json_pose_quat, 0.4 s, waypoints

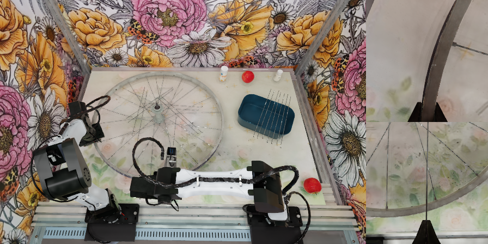R 113 85 135, 51 1 -86, -5 -100 -5, 1. L 297 428 56, 25 15 -96, 47 -88 -1, 14. Camera -124 29 928, 51 1 -86, 2 -100 -1
{"right": {"position": [0.113, 0.085, 0.135], "rotation": [0.016, -0.964, 0.031, -0.263], "gripper": 0.001}, "left": {"position": [0.297, 0.428, 0.056], "rotation": [0.043, -0.960, -0.238, -0.141], "gripper": 0.014}}

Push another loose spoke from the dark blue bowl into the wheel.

{"right": {"position": [0.210, 0.078, 0.107], "rotation": [-0.009, -0.963, 0.014, -0.269], "gripper": 0.000}, "left": {"position": [0.298, 0.428, 0.056], "rotation": [0.043, -0.960, -0.239, -0.141], "gripper": 0.009}}
